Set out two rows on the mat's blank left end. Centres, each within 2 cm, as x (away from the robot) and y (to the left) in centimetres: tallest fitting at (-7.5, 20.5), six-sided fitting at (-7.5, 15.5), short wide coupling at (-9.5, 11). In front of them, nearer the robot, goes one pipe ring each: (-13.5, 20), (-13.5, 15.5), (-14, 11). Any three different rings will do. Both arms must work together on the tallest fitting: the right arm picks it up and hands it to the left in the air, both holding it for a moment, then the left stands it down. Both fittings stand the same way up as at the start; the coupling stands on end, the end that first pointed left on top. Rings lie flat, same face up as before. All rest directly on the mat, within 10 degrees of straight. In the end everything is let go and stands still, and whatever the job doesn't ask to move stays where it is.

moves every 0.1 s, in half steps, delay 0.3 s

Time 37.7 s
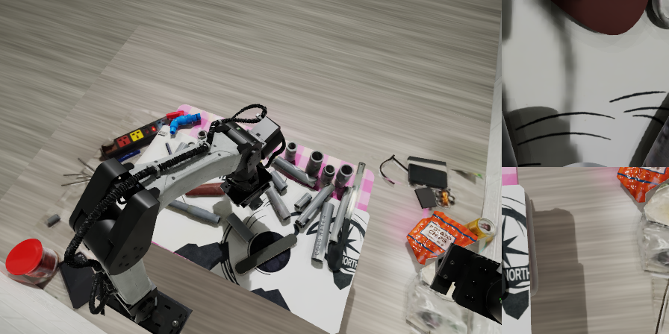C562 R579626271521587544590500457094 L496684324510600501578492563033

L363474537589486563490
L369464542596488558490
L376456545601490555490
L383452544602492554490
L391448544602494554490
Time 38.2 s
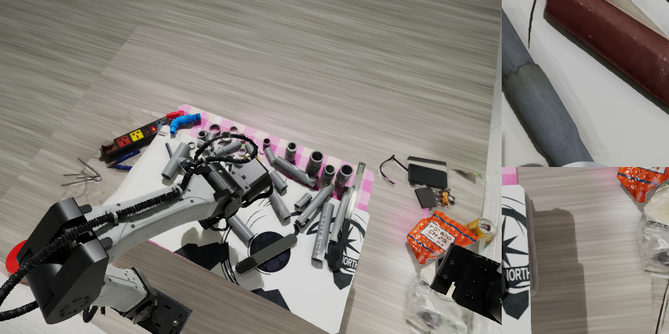C562 R579626271521587544590500457094 L470684320470588537578501562033

L395462536597496553490
L399478528592498554490
L436512525574498532490
L472538526557498513490
L505532531544500499490
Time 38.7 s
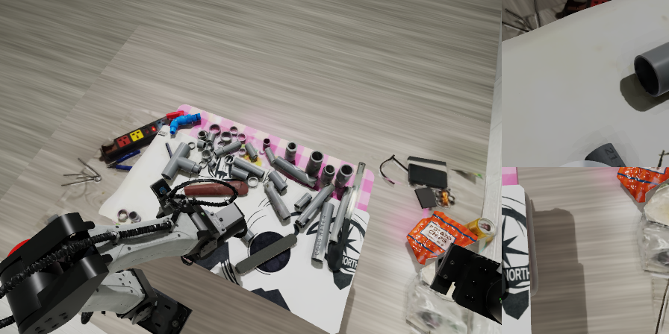C562 R579626271521587544590500457094 L444686320442547566577505564033

L513520528538500494490
L508506521529500499490
L497502510519500506490
L496500505514500505490
L497498502510500503490
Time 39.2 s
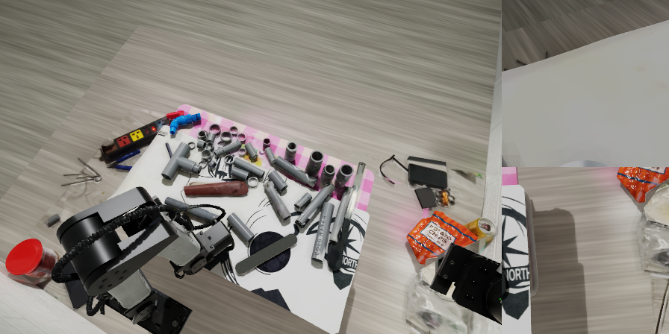C562 R579626271521587544590500457094 L436697321437527573576504564033

L497498502507500500490
hold
hold
hold
hold
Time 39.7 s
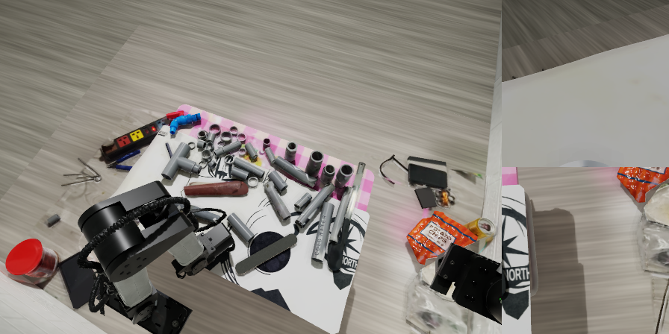C562 R579626271521587544590500457094 L436697322437521575577503564033

hold
hold
hold
hold
L502498499498500501514
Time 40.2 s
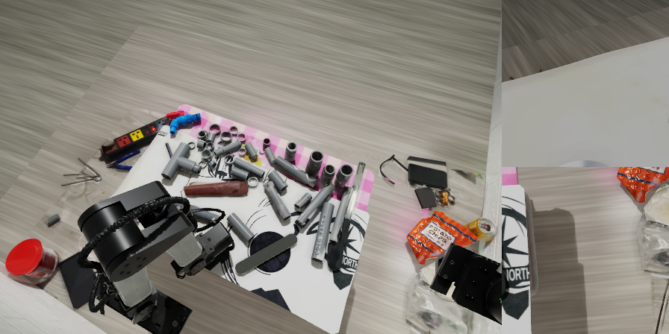C562 R579626271521587544590500457094 L436697322437521575577501564033

L500498497497500502511
L500498497497500502510
hold
L496478495493500508500
L493460490488500514500
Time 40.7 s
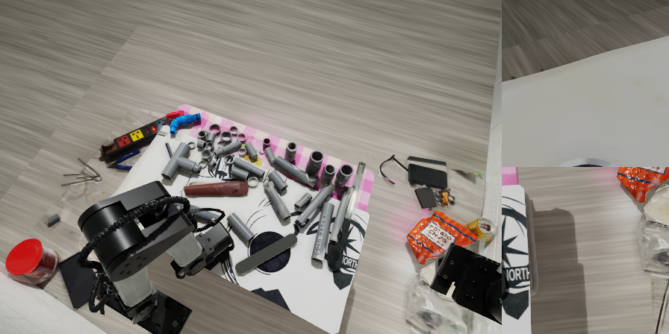C562 R579626271521587544590500457094 L435697321437521574577502564044

L498430494487502510507
L504410495485502504507
L549416506468512487506
L591434515447522475500
L631452532433534463500
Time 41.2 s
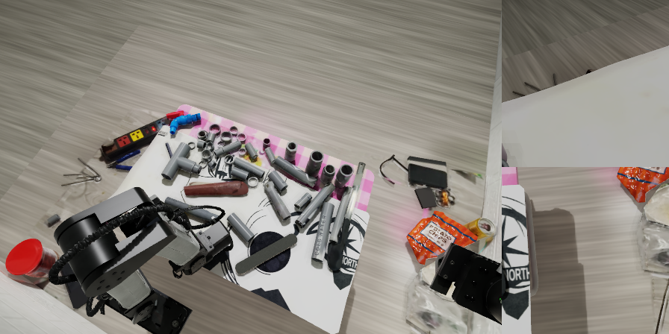C562 R579626271521587544590500457094 L435691321436522573576507565048

L651466540428540456500
L656488559428546464500
L653502576430548470500
L642524587430550482496
L637526590432552486500
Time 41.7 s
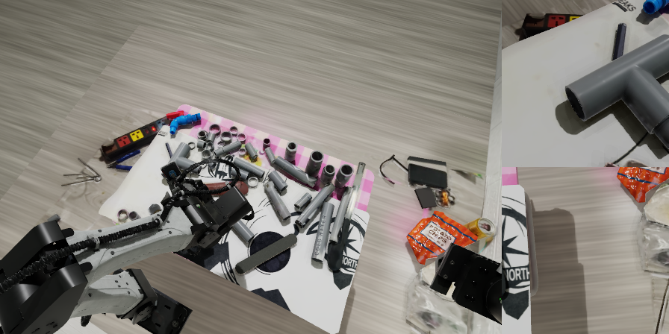C562 R579626271521587544590500457094 L457676329456555571585500553052

L633522585435552486495
L627518580435552486500
L626514579438550484500
L623512575440548482500
L603504575461536481500
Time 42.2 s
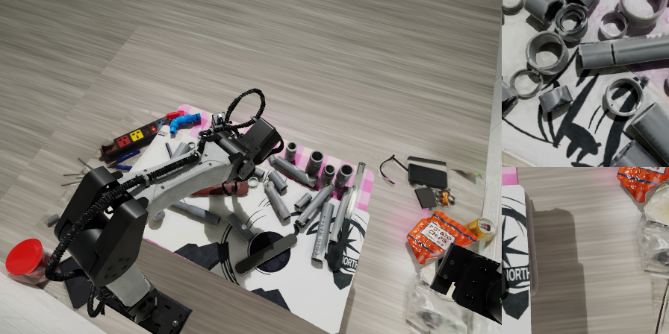C562 R579626271521587544590500457094 L483680350478584549595507531047

L585498574481526484500
L546496538490516490500
L526494515495512494500
L509498496495508496500
L507496500496506495500
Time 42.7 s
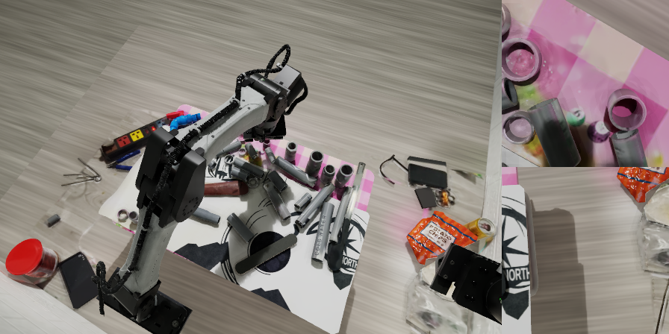C562 R579626271521587544590500457094 L504682370494595531599503510046

L511494504499506496500
L513494508501504494500
L512494509501504494500
L508500507
L504504505
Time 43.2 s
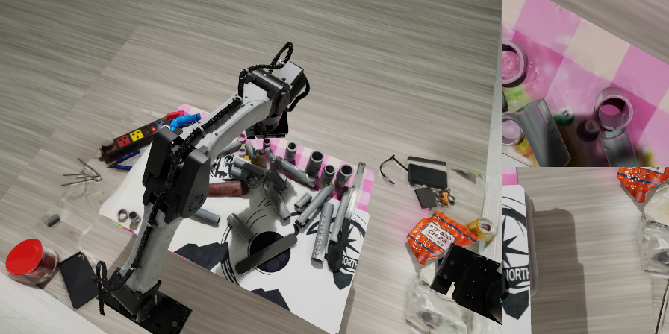C562 R579626271521587544590500457094 L505681369495596528600503507046

L502504503
L502500503
L502498503
hold
hold
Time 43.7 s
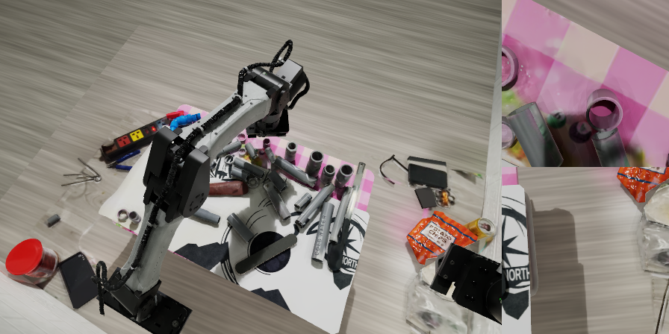C562 R579626271521587544590500457094 L506681370497596528600501506046

L513518520505500496500
L521540539508500494500
L525564547508500494500
L523576545506500495500
L517564532506500495500
L512548519505500496500
L504538505503500498500
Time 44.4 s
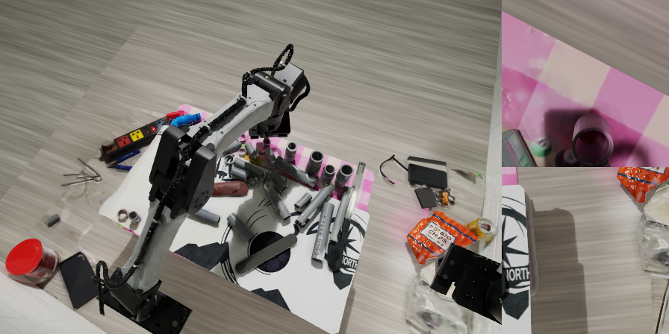C562 R579626271521587544590500457094 L508689374498596528600501506046

L495542494498500501500
L493538490
L496524495
L499516498
L498514497
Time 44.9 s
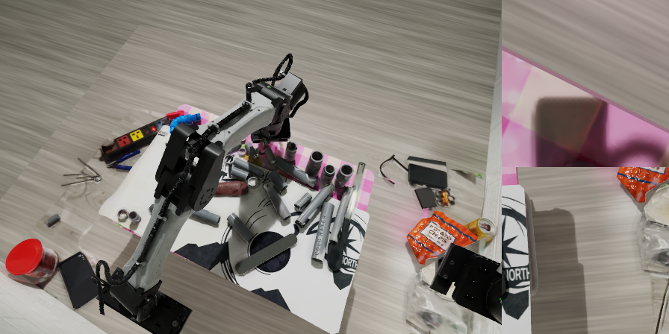C562 R579626271521587544590500457094 L509697376498596529600500506046

L496516495
L496516495
L498512497
L499506498
hold
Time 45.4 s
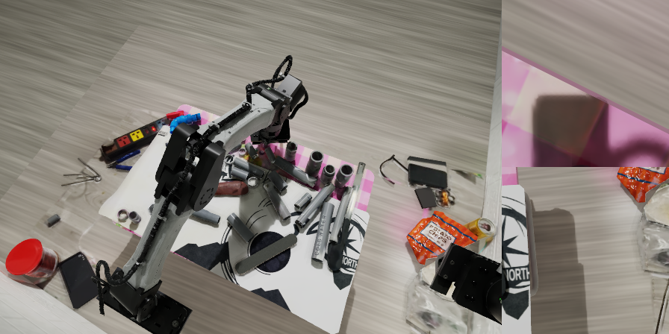C562 R579626271521587544590500457094 L508698376498596529600500506046

hold
hold
hold
hold
L500498500498500501460
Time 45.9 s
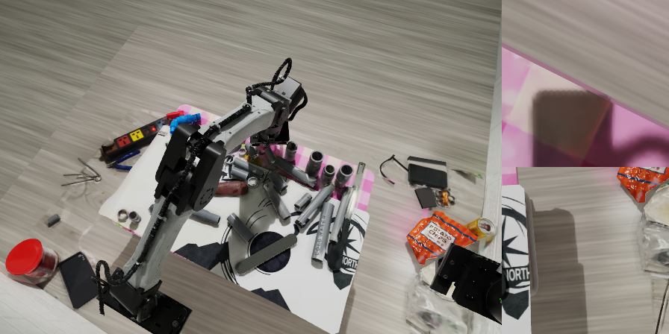C562 R579626271521587544590500457094 L508700375498596528600500506046

L500500500498500501460
L500498500498500501476
L500498500500500500480
L500498500500500500480
L500498500500500500480
R501502529511504492500 L501486502502500499490
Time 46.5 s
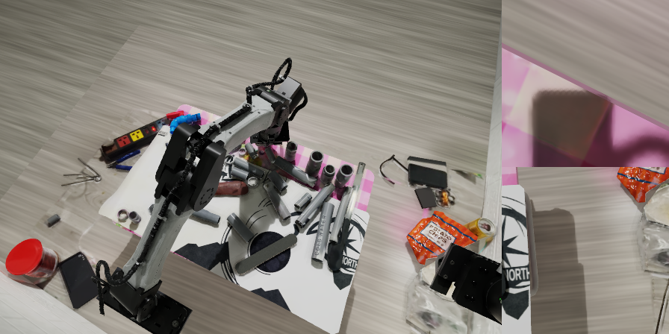C562 R579626271521587544590500457094 L508700375498596528600500506021

R502502560522506486500 L504472505505500496490
R482522590530506483493 L501450502
R469532605536506481493 L498428497503500498490
R453542617541506482491 L488388487506510495490
R450540627547508483495 L481354477508522491490
R448534635551510485492 L449364451513542488490
R449528640555510487495 L423384430520556483490
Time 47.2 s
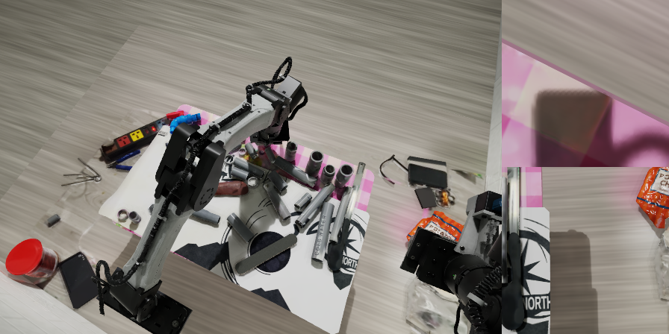C562 R572635283522583551593499463086 L508698375498596528600501506021

R449526643556510488492 L389426398513564488490
R446534645553508488495 L386452393511570492490
R441540646552506489492 L390464392510574493490
R437538644552502489494 L393468390511578494490
R438530635551502492493 L391470387510578493490
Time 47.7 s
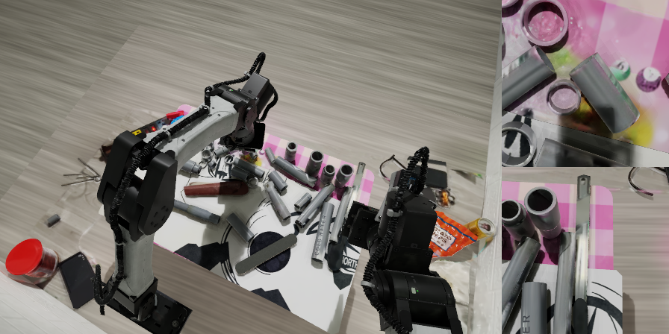C562 R556650305523570567595499468075 L490684359506597525598499481021

R439524630551500495500 L386474380508580494490
R452526596538502497500 L389480378506568495490
R462534566523502498500 L393488373503556498490
R483514535517504500500 L399492383508542497490
R497500520513506500500 L403492400514530495490
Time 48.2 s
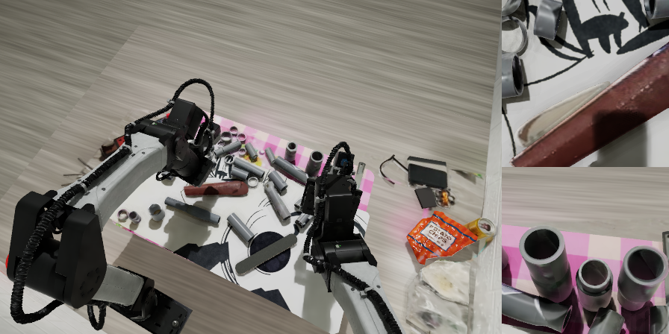C562 R540667328521556580597498475065 L463682336515597519584498445021

R504490512513508500500 L416514418515522496490
R506492508510506500500 L429538428514518499490
R505496506508506501500 L462566456512516499490
R504500505506506501500 L486578488516514501490
R504502502503506500500 L506562511517514500490
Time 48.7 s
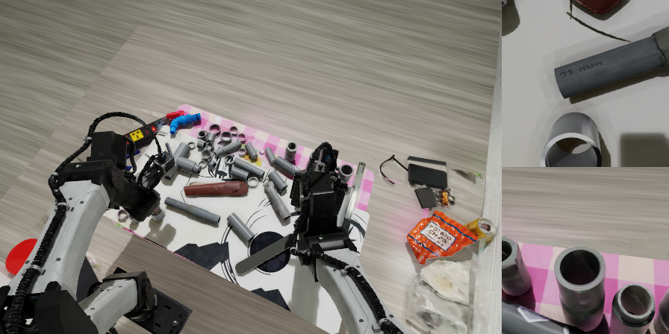C562 R536670334521552583597499477065 L438682318517596522577501436021

R502506499 L508546517516510498490
R499506498 L512534509510506497490
R499504498 L515534496504504495490
L515522494504504495490
L513512498504504495490
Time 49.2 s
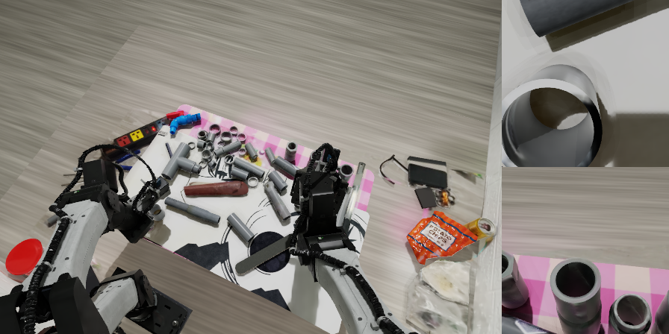C562 R537669335523549584597500474065 L434696312517596520574501433021

L512502503506504495490
L513502500506504495490
L513500500506502495490
L513500500506502495490
L510500500506502495490
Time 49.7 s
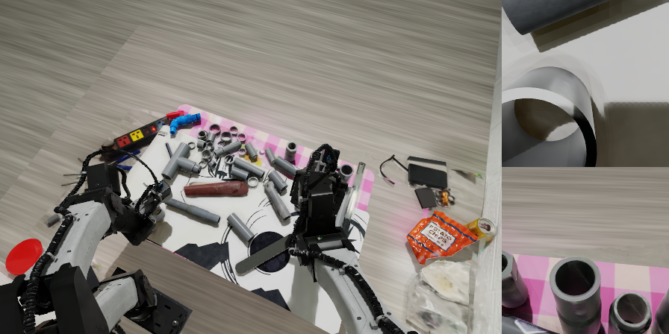C562 R537669335523549584596500474065 L434699311518597519573499432021

L509500498505502496490
L506500498
L504500499
hold
hold
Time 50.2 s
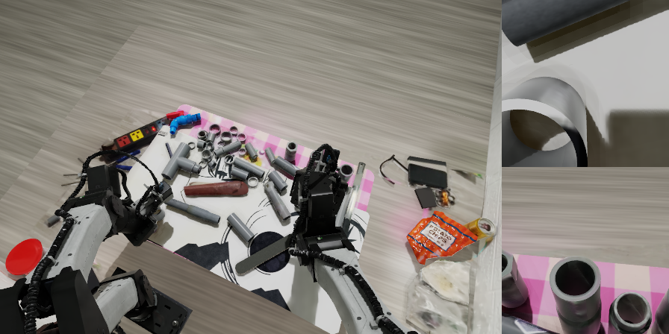C562 R537669335523549584596500474065 L435699311520596521573500432021

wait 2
R502506526503496500500 L499500498501500502519
R505514551 L497500500501500502519
R512520580504496499500 L498500501501500502516
R516506602510496500500 L498498504
R521494599516498501500 L502484489494500499500
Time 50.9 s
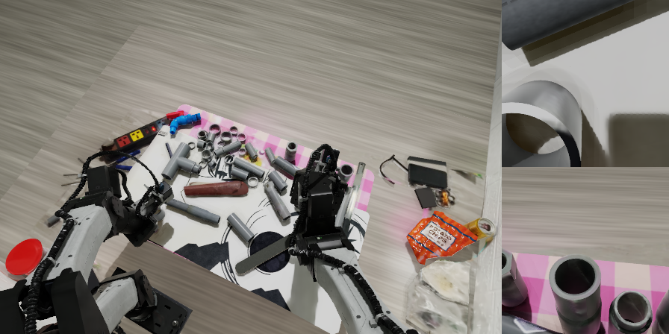C562 R537672335523550583596499474065 L435699311521595521573500431030

R516494585516498501500 L505472474486500498500
R508498561513496500500 L506446471486500498500
R503502548512494499500 L505424476486500498500
R502502536510494500500 L526390511508506484500
R504504532507496500500 L546370538524514472500
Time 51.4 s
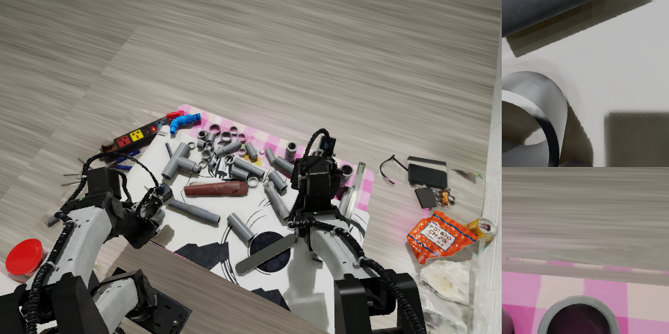C562 R539681348524552582596499472065 L436698309521596519573498431039

R504492529509496498500 L575384561544524455509
R505480526510496500500 L595408574555532444509
R503472525510496500500 L612436564551536435511
R505472524510496500500 L618444562553536431506
R505472524510496500500 L622448554551538427509
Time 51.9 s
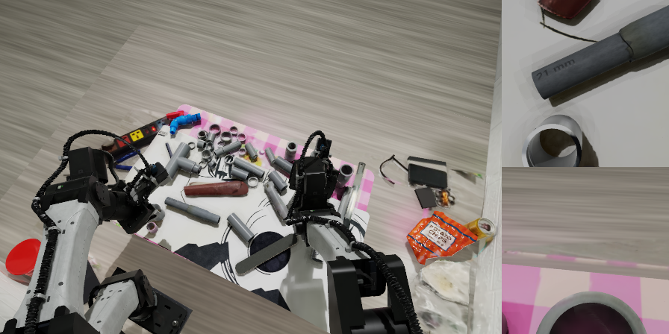C562 R539688350523553581596499473065 L441679316534589531568500427045

R505472524510496500500 L620446551548540424506
R505476521509496498500 L613442551548538427509
R501486514 L607440550548538430506
R499496506 L583454541537528445505
L559468536527518460500
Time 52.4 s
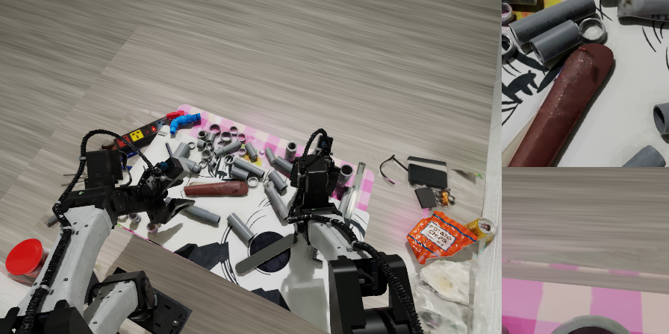C562 R539685352523550583596500473065 L463673324573557539549498413059

L531470529519508476500
L515474521514504485500
L506476515510502490500
L504486509505502494500
L505492506
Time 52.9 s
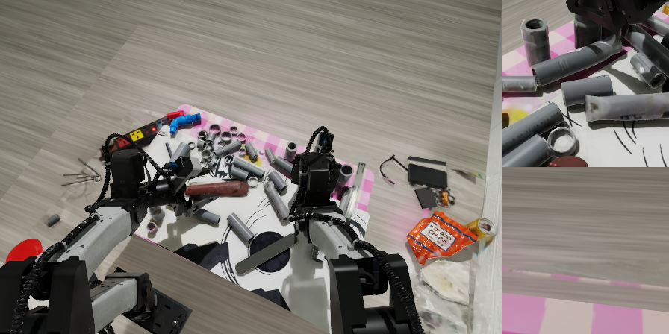C562 R540684354522549584597500475065 L475671328589530534536500407065

L504496505
L502498503
hold
hold
hold
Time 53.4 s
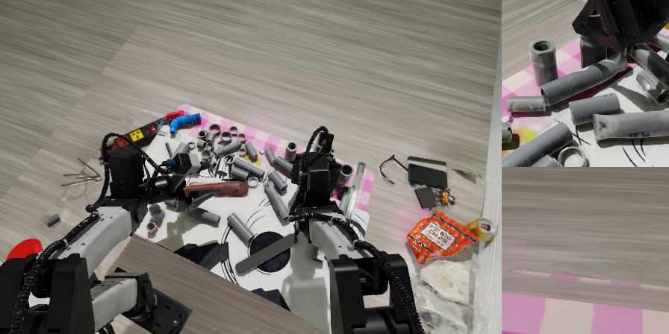C562 R540684354522549584597500475065 L476669330590526535536502407065

hold
hold
R499502498498500501460
R499500498498500501460
R499502498498500501460
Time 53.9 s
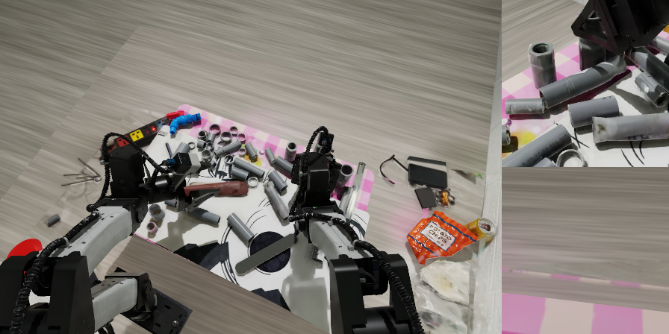C562 R540684354522549584597500475065 L476668330590525535535502406065

R499502498498500501463
R500502500500500500463
R500502500500500500463
R500494500
R500486500503502500490
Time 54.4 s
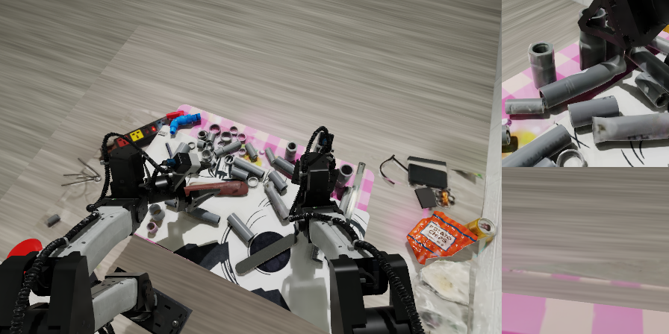C562 R540684354522549584597500475037 L476669330590525535535502406065

R500472500506502501490
R498460501508500501490
R499450496503500500490
R500440487497500500490
R485384494503488500490
R471330504511478502490
R443334497516452501490
R424370482514430499490
R410440460504416495490
R403490450495408494490
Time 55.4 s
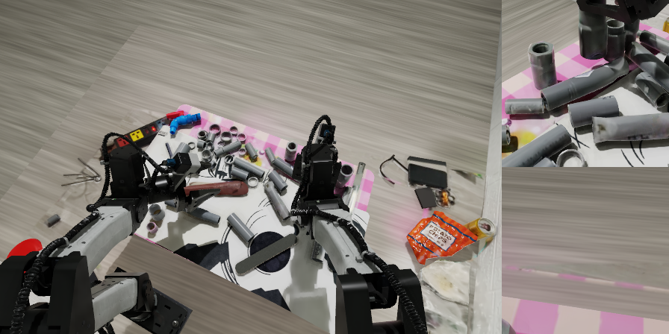C562 R537672354517549585598500480037 L476669330590525535535502406065

R396520437490404493490
R392522428486400495490
R391512424489400498490
R392506421490398500490
R393490430495398504490
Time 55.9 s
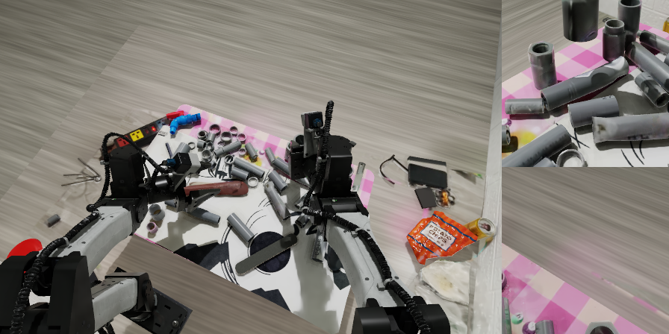C562 R523662351476547585596500527037 L476669330590525535535502406065

R395486439499398506490
R398498436498400507490
R402506428494400509490
R406508423492406506490
R410506422491410504490
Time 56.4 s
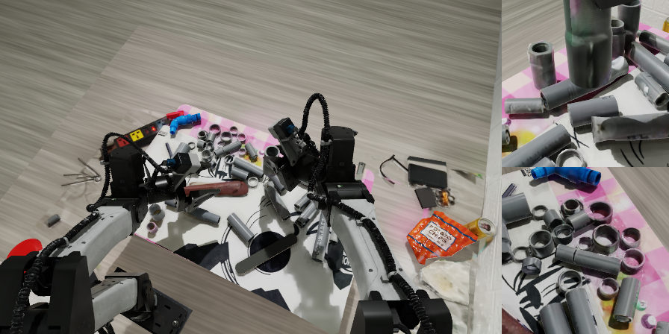C562 R506661342434550557566501575037 L476669330590525534535502406065

R420506435494426502490
R435506449498440501490
R461510451494462502490
R477508455491476504490
R485506456488486507490
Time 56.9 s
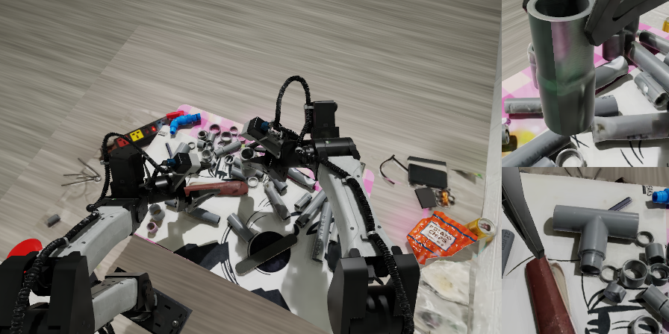C562 R492661340416550521522496597037 L476669330590525534535502406065

R484502465488490507490
R485500469488490507490
R486500471488492507490
R487500475490494507490
R488500484494496505490
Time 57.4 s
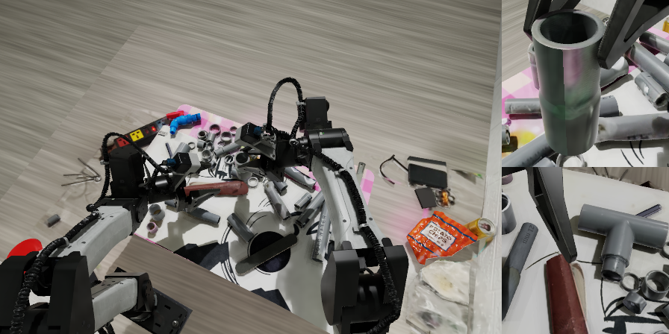C562 R490662338415551514512494599037 L476669330590525534535502406065

R494502489495498504490
R500504493
R502506496
R503506498
R502506499
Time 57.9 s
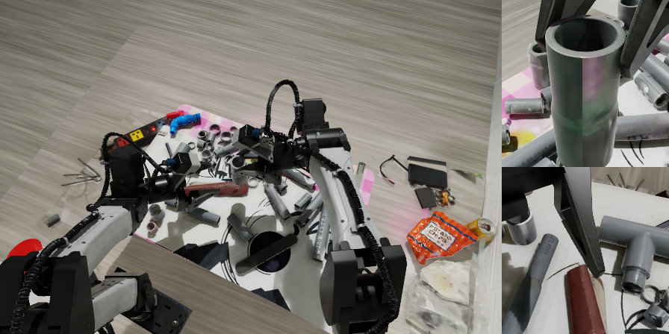C562 R488661335413549509509497600037 L476668330590525534535502406065

hold
hold
R502496503
R502496503
R501496502
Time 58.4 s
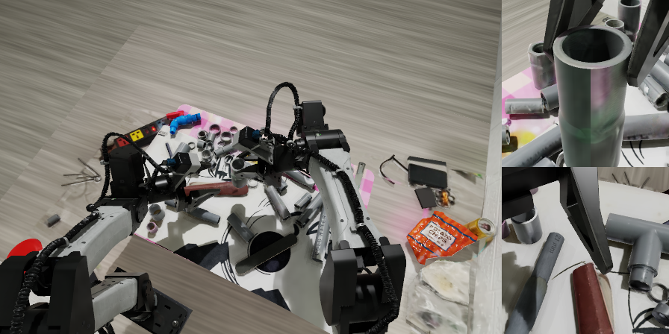C562 R488662334413549508509499600037 L476668330590525534535502406065

R501496502
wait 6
L518504514502502503500
L535508527505504504500
L556514528502510506500
L563516528502512506500
L556508525502512506500
L545504524504510505500
L533500521504506502500
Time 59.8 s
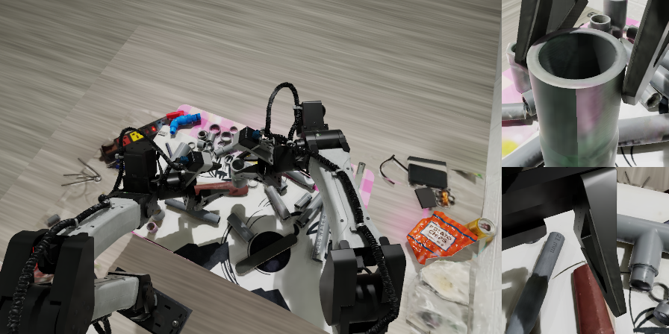C562 R488663334413549508509500600037 L483672331592528527528500404065

L529500516504504502500
L517500510
L507498510
L500496513
L498496511
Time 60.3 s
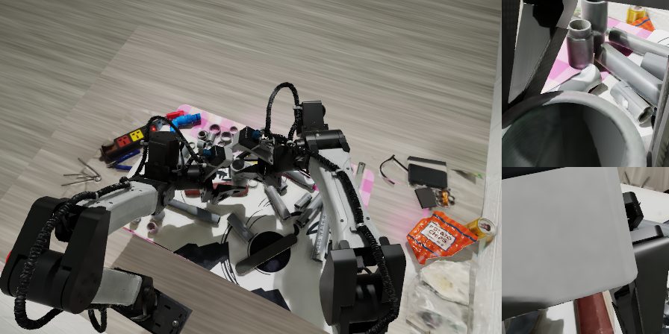C562 R488662334413549508509500600037 L492673333594530518519500402065

L498496511
L498496511
L499498508
L499498506
L499500506
hold
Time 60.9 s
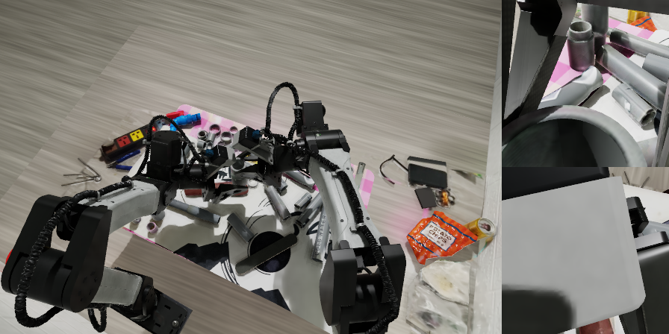C562 R488662334413549508509500600037 L493673334593530519519502402065

hold
hold
L500500497497500500460
L500500497497502500460
L499500498500502500460
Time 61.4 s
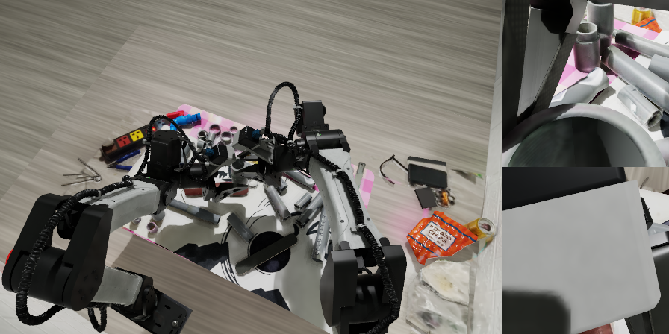C562 R488662334413549508509499600037 L493673335593530520520502402065

L499500498500502500464
L500500497499502498464
L502500496499502498464
L502500496
hold
